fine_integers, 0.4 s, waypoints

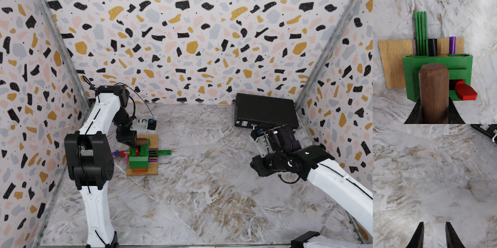R 276 -189 174, 48 20 -85, 39 -92 1, 28. L 400 269 133, -3 -23 -97, -100 -3 4, 30. Camera -136 88 848, 66 -4 -75, -2 -100 3
27624,-18885,17410,-28734,-5853,-8093,2780,39980,26877,13263,21197,-20395,2085,2993

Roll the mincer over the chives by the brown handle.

27607,-18885,17433,-28754,-5953,-8096,2862,40350,26626,14032,21102,-20382,2579,0
